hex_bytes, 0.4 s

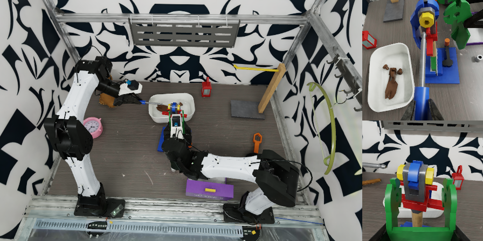R -16 688 452, -6 17 98, 100 -2 6, 59. L -174 654 547, 77 64 2, -15 20 -97, 15. Camera 925, 0 82 57, 100 0 0

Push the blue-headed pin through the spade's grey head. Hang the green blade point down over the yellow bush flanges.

7F47FB8017F6807807CBA7F87FF801800800800FFF
